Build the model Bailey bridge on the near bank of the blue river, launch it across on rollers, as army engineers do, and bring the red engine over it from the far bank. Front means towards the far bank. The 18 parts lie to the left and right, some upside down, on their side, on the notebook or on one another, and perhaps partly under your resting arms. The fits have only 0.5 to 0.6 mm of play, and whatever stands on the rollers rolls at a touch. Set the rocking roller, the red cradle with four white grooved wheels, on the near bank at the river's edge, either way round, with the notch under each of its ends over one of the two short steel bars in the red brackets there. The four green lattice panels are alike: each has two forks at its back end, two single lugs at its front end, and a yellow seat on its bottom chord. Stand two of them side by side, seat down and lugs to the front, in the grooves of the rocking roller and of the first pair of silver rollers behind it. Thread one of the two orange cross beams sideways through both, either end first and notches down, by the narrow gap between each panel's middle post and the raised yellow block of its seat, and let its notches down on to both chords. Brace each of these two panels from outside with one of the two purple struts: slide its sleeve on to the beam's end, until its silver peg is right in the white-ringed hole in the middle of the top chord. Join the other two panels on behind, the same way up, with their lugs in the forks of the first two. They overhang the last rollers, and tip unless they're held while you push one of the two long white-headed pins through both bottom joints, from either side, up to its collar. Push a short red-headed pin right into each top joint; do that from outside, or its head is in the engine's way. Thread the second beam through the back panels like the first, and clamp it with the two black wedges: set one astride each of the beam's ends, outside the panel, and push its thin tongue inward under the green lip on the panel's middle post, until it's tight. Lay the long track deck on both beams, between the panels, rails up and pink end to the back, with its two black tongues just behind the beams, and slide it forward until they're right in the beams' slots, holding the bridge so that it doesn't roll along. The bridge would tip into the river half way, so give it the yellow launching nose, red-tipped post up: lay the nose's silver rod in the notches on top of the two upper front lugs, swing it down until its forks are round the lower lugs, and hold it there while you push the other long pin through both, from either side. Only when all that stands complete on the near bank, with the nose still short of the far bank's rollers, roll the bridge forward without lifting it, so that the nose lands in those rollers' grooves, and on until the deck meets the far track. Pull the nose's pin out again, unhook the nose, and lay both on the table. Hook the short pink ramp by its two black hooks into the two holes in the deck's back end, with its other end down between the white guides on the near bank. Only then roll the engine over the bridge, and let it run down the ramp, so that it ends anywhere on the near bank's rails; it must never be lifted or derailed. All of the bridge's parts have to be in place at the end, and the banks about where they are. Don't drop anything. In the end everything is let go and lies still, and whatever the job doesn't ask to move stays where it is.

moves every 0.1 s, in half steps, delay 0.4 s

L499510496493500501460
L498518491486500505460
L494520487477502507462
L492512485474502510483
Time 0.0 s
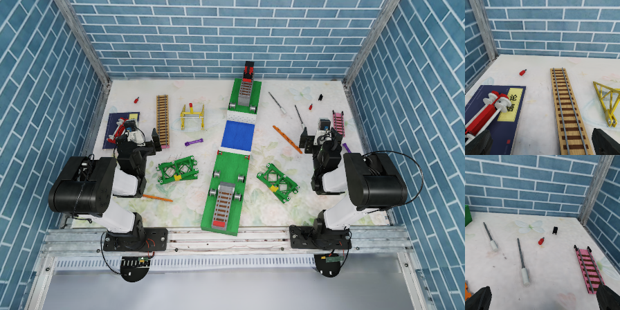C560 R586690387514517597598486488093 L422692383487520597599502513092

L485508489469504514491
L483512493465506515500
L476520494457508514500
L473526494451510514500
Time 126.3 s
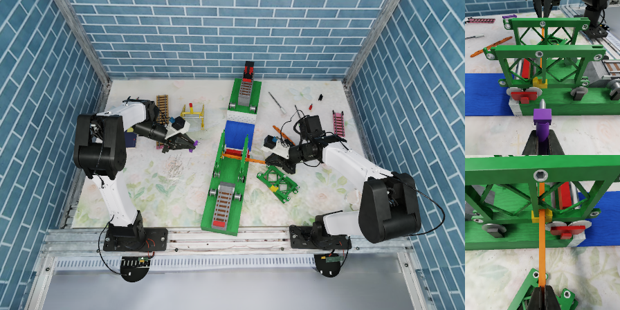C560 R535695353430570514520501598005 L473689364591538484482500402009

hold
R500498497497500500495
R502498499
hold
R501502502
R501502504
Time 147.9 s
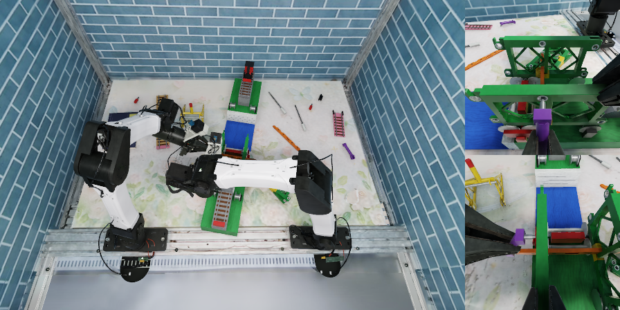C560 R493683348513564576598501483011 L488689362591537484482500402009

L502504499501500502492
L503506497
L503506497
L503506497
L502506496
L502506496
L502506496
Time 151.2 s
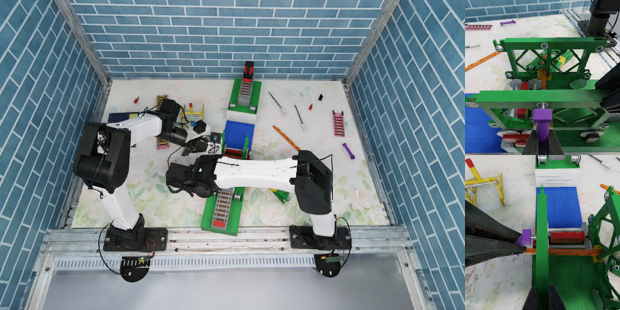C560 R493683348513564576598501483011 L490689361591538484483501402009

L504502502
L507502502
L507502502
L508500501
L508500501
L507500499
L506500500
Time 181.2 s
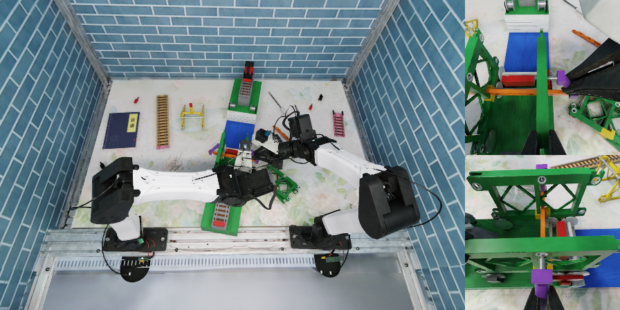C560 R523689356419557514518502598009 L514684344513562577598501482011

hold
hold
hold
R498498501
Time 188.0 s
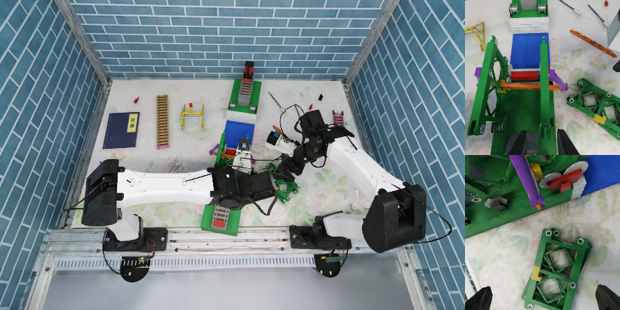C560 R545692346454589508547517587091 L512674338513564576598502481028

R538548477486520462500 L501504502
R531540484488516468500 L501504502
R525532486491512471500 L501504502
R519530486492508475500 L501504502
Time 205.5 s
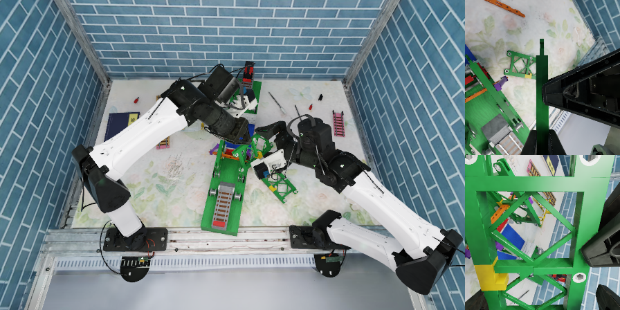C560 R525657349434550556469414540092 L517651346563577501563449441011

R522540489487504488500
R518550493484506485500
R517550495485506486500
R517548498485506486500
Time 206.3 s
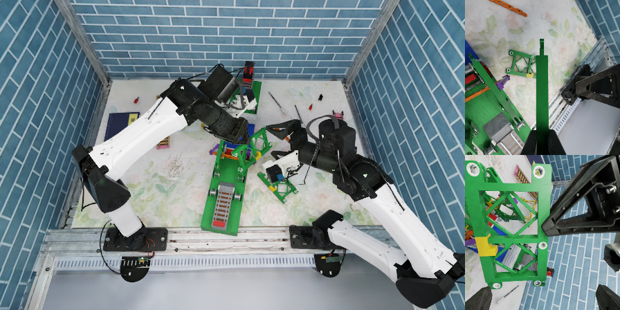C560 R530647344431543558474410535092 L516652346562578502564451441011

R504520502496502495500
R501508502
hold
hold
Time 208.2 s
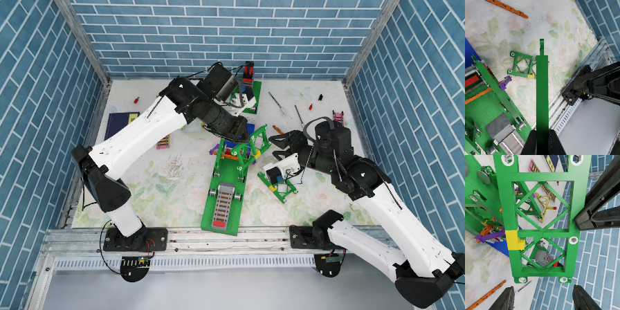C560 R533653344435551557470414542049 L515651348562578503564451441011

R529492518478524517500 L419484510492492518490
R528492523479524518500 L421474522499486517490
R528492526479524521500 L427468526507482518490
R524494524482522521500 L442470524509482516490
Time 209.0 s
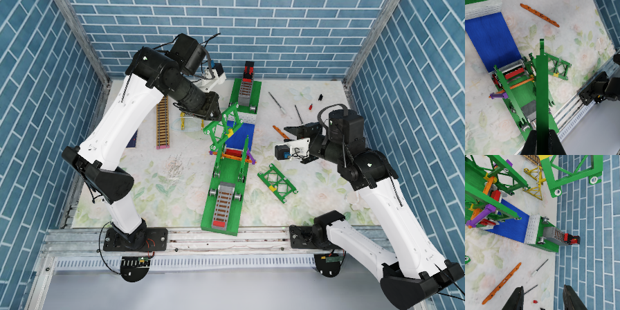C560 R543650352446553565495421561036 L495640359554583514575459448011

R535518552480532528500 L479504418506458522490
R527518546484528527500 L476512412503460519490
R523516538487524525500 L468524421502460517490
R524518540488524526500 L475534432502462517490
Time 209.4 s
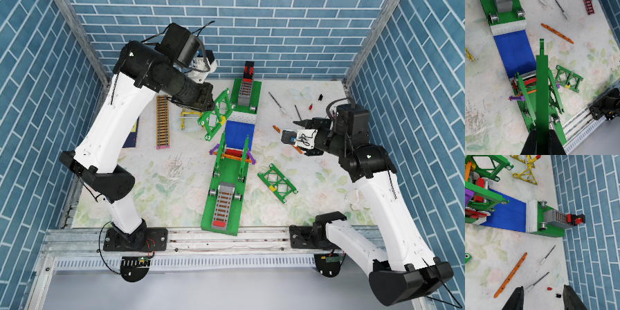C560 R551652360453555569515428568036 L491634361546584529584470454011

R526524541487526525500 L482546436503464519490
R526528541487526525500 L484548439505468517490
R526526541487526525500 L489550445509470516490
R528526544489528523500 L493550450512470514490
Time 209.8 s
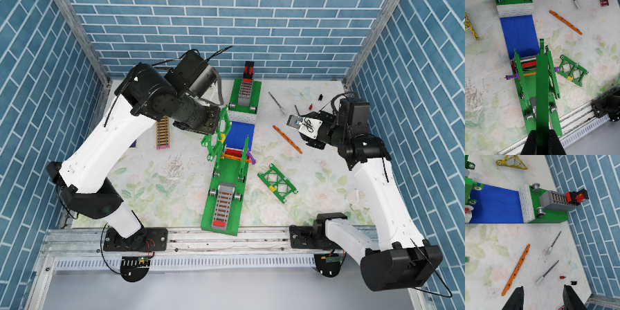C560 R557657368458557571533437570036 L492636345535587534590478463011

R528528544489528523500 L496548453515472511490
R527532543490526525500 L504552459515474508490
R530532543490528525500 L508552467518476505490
R528532544491528524500 L513552470518478503490
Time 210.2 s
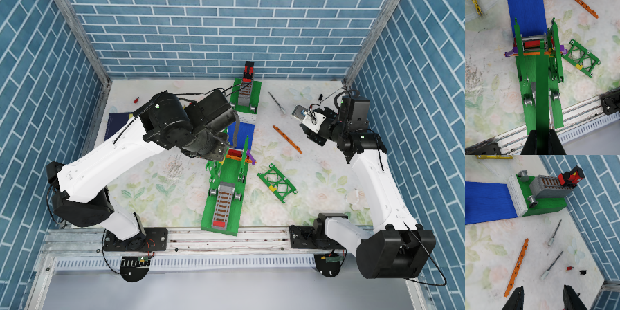C560 R563662375463558572548445569036 L495645333524590535594487470011

R518520532495520518500 L505534488515480502490
R520524535495522518500 L512538489515482502490
R527530540493526519500 L519548489517484504490
R531536542492528521500 L519560486515486508490
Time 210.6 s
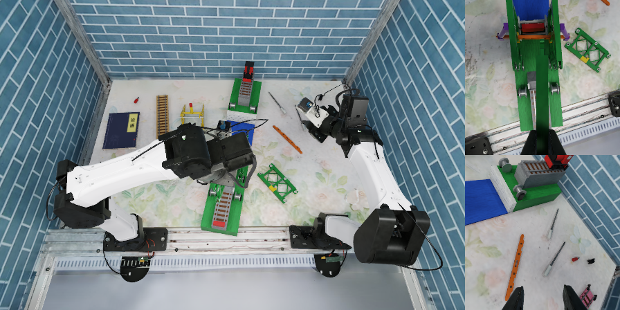C560 R568667382467560573562455565036 L499655323517590539596493474011

R535550546489534523500 L521562482515490508490
R538552552490536525500 L518556487515488505490
R531540545493532522500 L506540495515488505490
R532546546493532522500 L502536499512490505490
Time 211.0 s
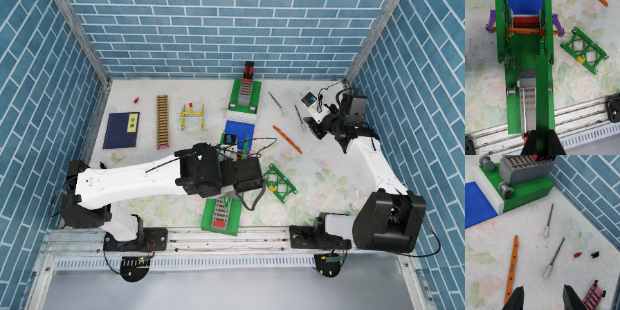C560 R571672387470560574571462559036 L504661318517588544597492478011

R532548546494534524500 L495532504512490505490
R528544542496532520500 L490528506512492508490
R530556540494534521500 L486530505512494508490
R528558542496534522500 L482530507511494509490
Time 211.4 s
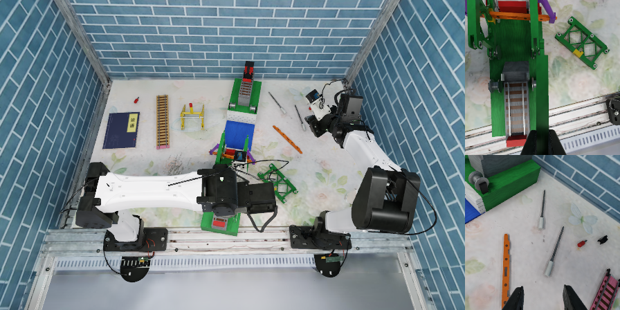C560 R576681394474562574582474550036 L510669313516588545597493479011

R526552539496530520500 L479528510511494509490
R522556531497528518500 L478524511511494509490
R515548524498526515500 L478526511511494509490
R511544522499522514500 L475526511511496509490
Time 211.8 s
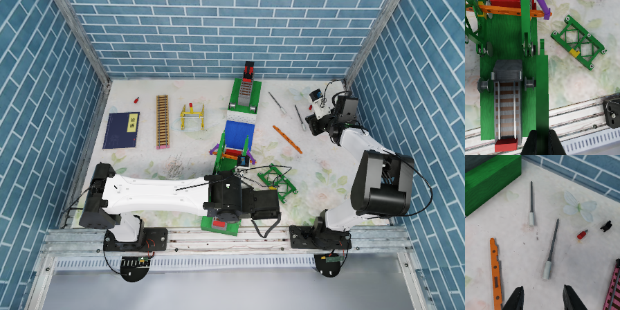C560 R580689400479563575591484539036 L512672312517587546598492480011

R510534518499518511500 L475520511511496509490
R506528513499514508500 L475516511511496509490
R502524509498512507500 L475510511511496509490
R502526506498512507500 L472510511511496512490
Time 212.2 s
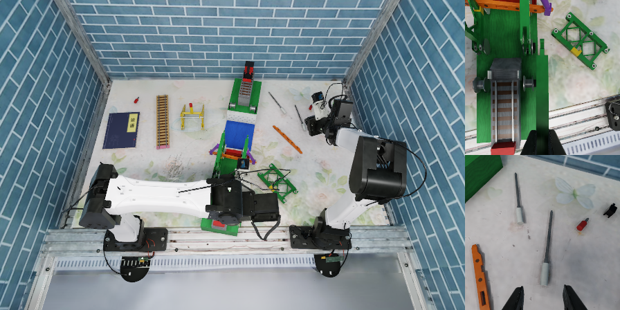C560 R583699404483564575596493529036 L513676312517587547598492481011

R500530503497510505500 L471510512511496512490
R501530502497510505500 L471510512511496512490
R500528500497508505500 L471510512511496512490
R499526498495508504500 L471510512511496512490
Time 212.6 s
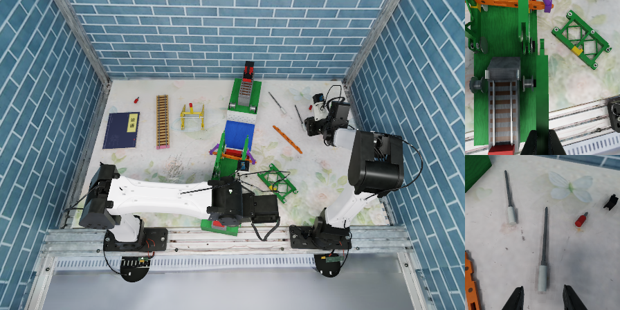C560 R584702406485564575597496523036 L513677312517587547598492480011

R499522498495506504500 L471510512511496512490
R499516498497506503500 L474508510509496511490
R499512498 L480502507507496508490
R497510497 L488500505504498505490
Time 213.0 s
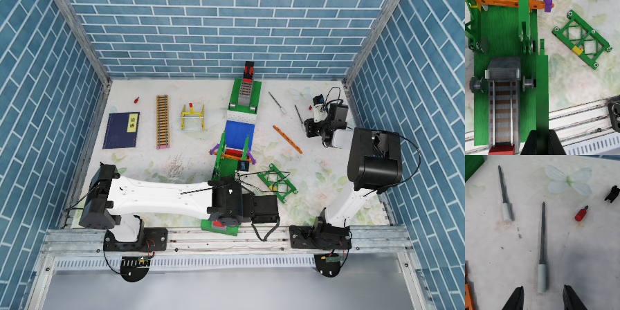C560 R585706406486565575598499520036 L512678312516587547598492481011

R497512497 L491500502
R497512497 L496500501
R497510497
R496506498
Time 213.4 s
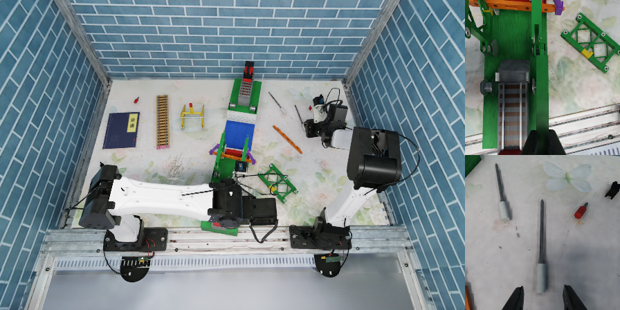C560 R585707406486565575598499519036 L510679313512585551598497482011

R496502498
R497500500
hold
hold
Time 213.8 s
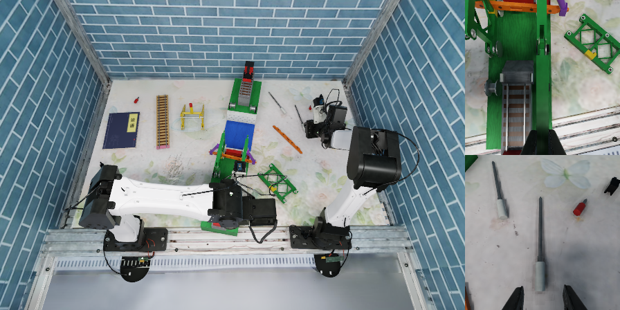C560 R585708406487565574599500517036 L509679314511585551598498482011

hold
R500506506
R498510510503500500500
R495522515
R495526518
R496518514
R499514514
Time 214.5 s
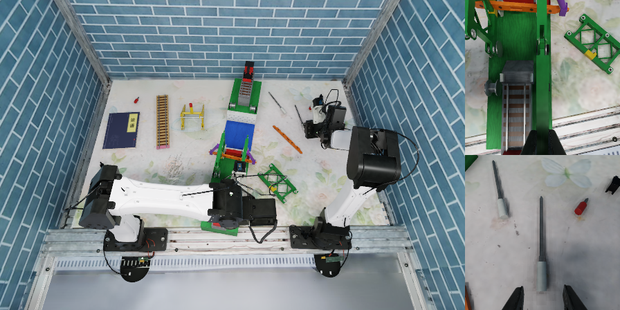C560 R585709406487566574599500517036 L509679314511585551598498482011

R500508516
R499510514
R499512511
R499508514
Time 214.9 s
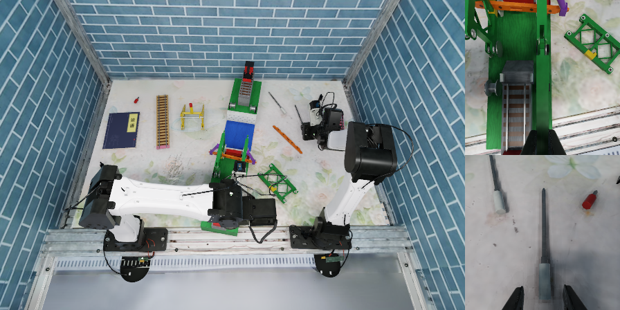C560 R584714407487566574599501517036 L509679314511585551598498482011

R501502513503500500500
R499502511
R501500513
R501500513
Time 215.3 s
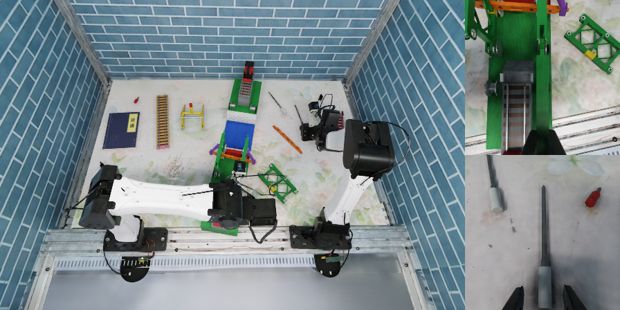C560 R583717408487566574599500517036 L509679314511585551598498482011

R499500511501500502500
R499494511
R501490513
R499492511
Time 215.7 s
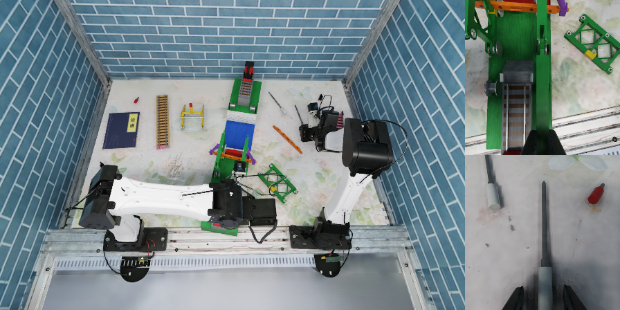C560 R583719409487566574599501517036 L509679314511585551598498482011

R501490513
R499490511
R499492511
R500494506
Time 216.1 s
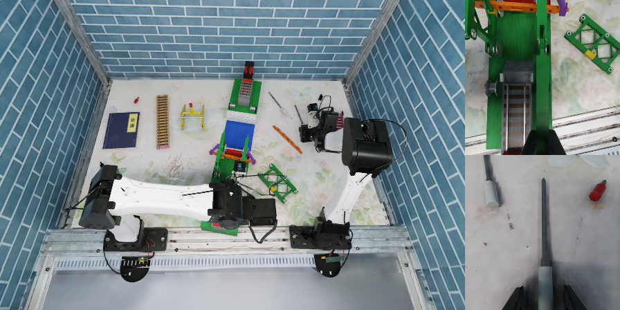C560 R583720409487566574599501516036 L509679314511585551598498482011

hold
hold
hold
R499502498499500498464
R499502498500500500464
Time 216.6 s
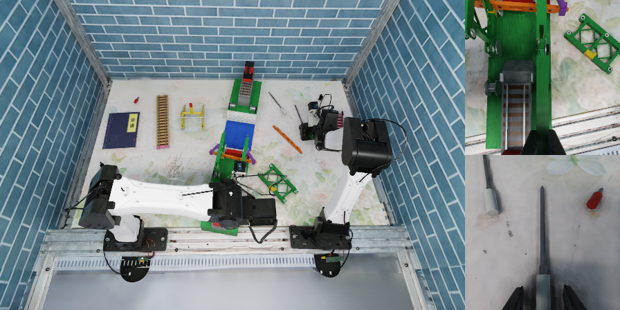C560 R583718410487565575599501516036 L509679313511585551598498482011

R500502500500500500486
R500502500500500500489
R500500500500500500489
R500500500500500500489
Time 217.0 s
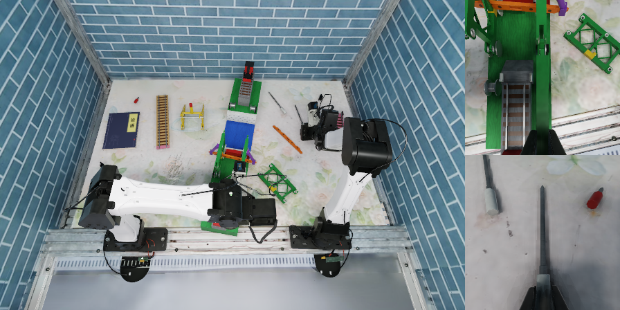C560 R583718410487565575599501516013 L509679313511585551598498482011

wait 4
R502496493497500500490
R504492489
R503474482494500500490
R503458473493498501490
R500442463489490496490
R497430460488482495490
R490420453489470491490
R489416445488462489490
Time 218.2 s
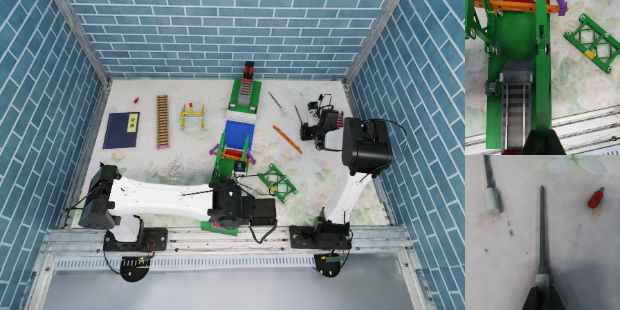C560 R583718409487566574599501517011 L509679313511585551598498482011

R485420431488456489490
R480424422486454491490
R475430413488454492490
R472434407486454493490
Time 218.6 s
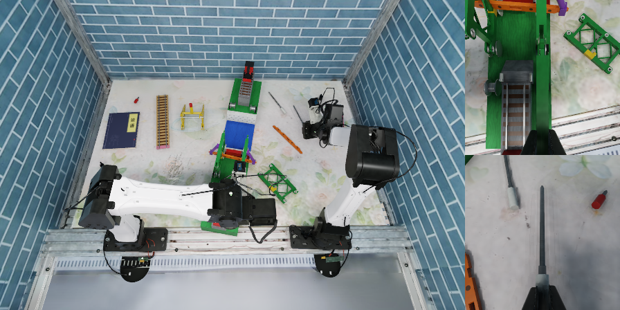C560 R581709404482571568597501524011 L509679313511585551598498482011

R470436404489454496490
R470436404492454497490
R467436401493454498490
R466438400493454501490
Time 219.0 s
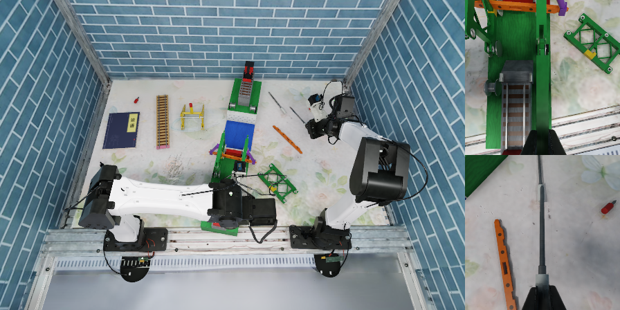C560 R579698396473576559590499543011 L509679313511585551598498482011

R466440400495454504490
R466444397497454505490
R473458420497466505490
R469460419498466507490
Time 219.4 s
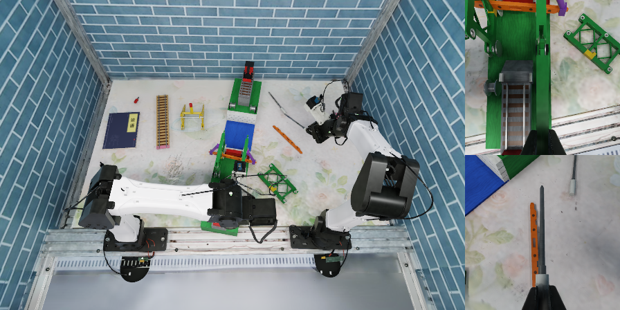C560 R575689384464579550580499560011 L509679313511585551598498482011

R466458416499464508490
R472462429502470509490
R468460424505468512490
R464460417506466513490
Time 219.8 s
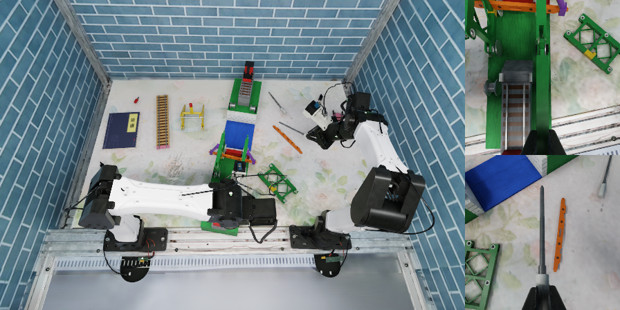C560 R571682373455580540568501573011 L509679313511585551598498482011

R458464404506460516490
R453470395507458518490
R450490395507458520490
R449508396506460522490
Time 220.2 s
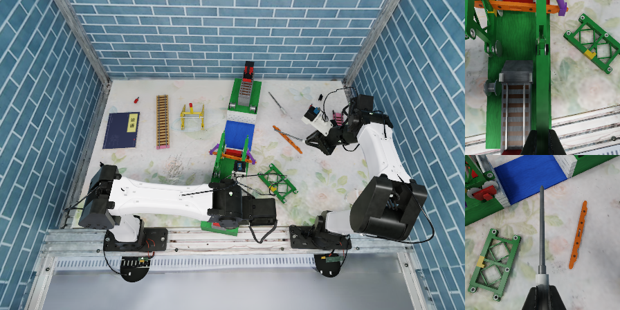C560 R568679364449579534557502582011 L509679313511585551598498482011

R448530407508462522490
R448540423511464522490
R453554440513470521490
R460554458514476519490
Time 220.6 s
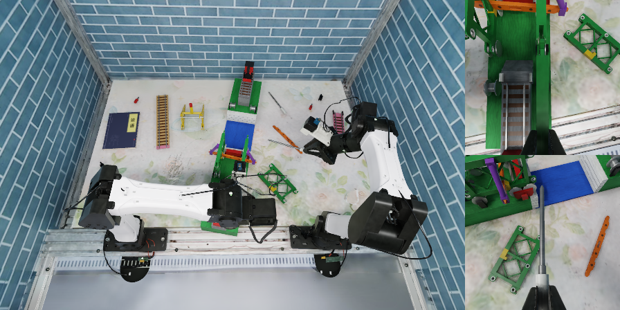C560 R563676353440575527541500591011 L509679313511585551598498482011

R470536475513484515490
R476528484512488514490
R478522487509490513490
R477526483506492513490
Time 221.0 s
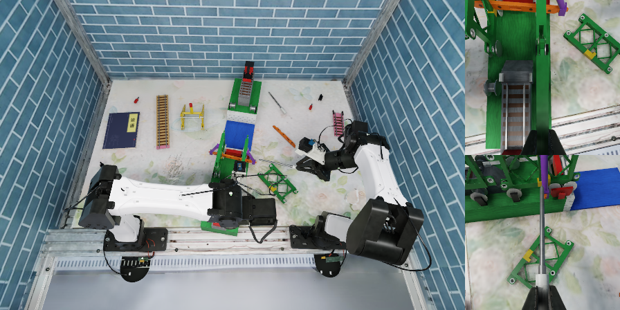C560 R558684342431570518527502596011 L509679313511585551598498482011

R476522484502494511490
R475518487502494511490
R478510487499496511490
R477504489496500511490
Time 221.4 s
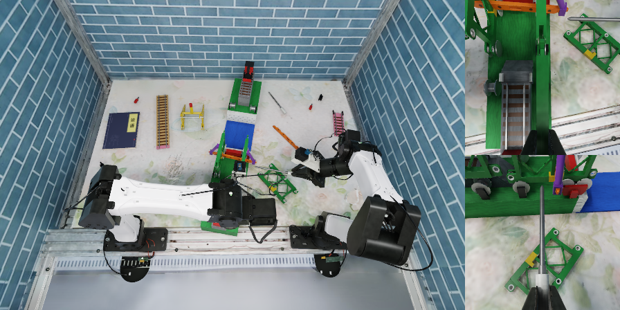C560 R555691340428567517522499597011 L509679313511585551598498482011

R474500486495500510490
R474498486495500510490
R476496484495500510490
R477496483495502510490
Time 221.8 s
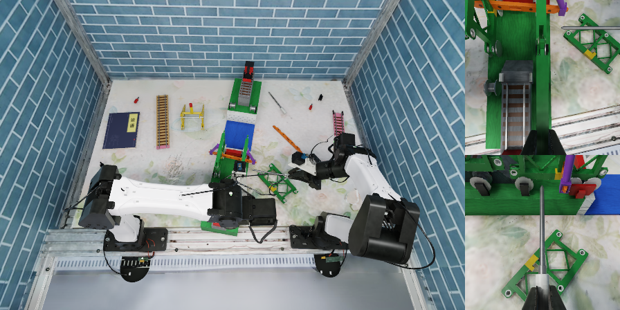C560 R554694340427566517519496598011 L509679313511585551598498482011

R481496482495502510490
R486496481495502510490
R490496482494500508490
R491496481494500508490
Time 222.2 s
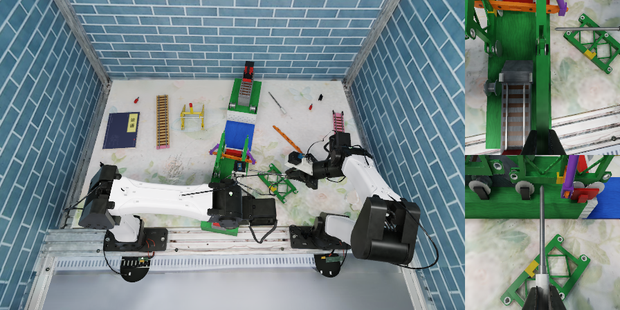C560 R551695340427566516518497598011 L509679313511585551598498482011

R491496481494500508490
R491496481494500508490
R491498481494500508490
R494498484495500507490
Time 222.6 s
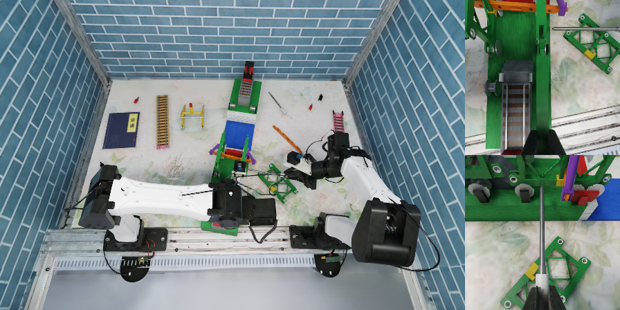C560 R550694340426566516519497598011 L509679313511585551598498482011

R496498490
R499498496
hold
hold
hold
